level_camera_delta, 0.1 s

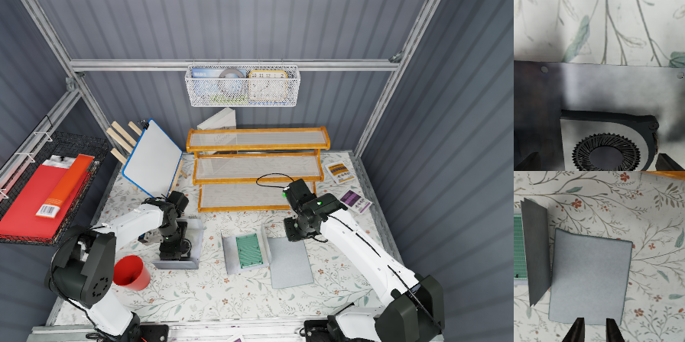R 136 714 338, -5 97 24, 97 -1 23, 17. L -271 850 343, 0 100 -4, -1 4 100, 82. Camera 880, 1 77 64, 100 -1 0

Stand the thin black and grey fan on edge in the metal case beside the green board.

R500500500500500500501 L505511507503503499499
